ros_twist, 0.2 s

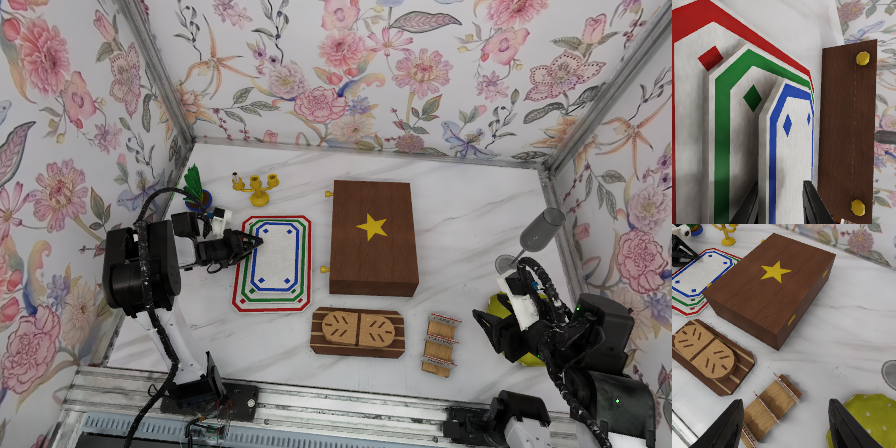R 170 -231 241, 67 47 -58, 58 -82 1, 56. L 377 281 32, 51 -75 -43, 7 -46 88, 27. Camera -101 41 899, 54 4 -84, 9 -100 2

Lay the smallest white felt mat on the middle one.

right_twist: {linear: {x: -0.002, y: 0.001, z: -0.002}, angular: {x: -0.01, y: 0.03, z: 0.00}}
right_gripper: {position: 0.056}
left_twist: {linear: {x: -0.028, y: 0.045, z: 0.005}, angular: {x: 0.12, y: 0.01, z: -0.07}}
left_gripper: {position: 0.028}
